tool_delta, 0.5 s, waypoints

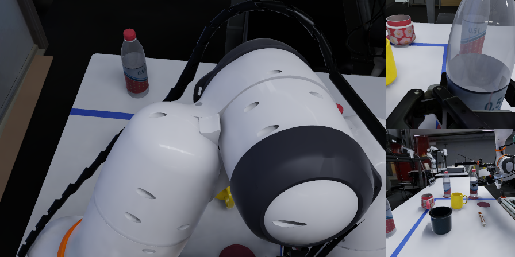R 255 819 363, 12 27 95, 99 -2 -12, 67. Camera 938, 0 80 60, 100 0 0

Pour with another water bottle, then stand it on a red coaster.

R488495505503503504460
